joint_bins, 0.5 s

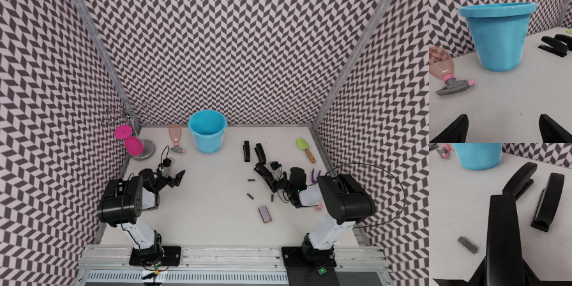R joints 4 100 22 46 -30 -17, 354 -194 44, 69 55 -46, 62 -79 -1, 31. L joints 10 98 19 61 41 15, 367 256 97, 82 -52 -25, -55 -84 -4, 78. Camera -120 53 885, 64 2 -77, 1 -100 -2

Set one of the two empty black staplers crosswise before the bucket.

155 148 162 104 109 113 51 128 142 154 78 167 168 193
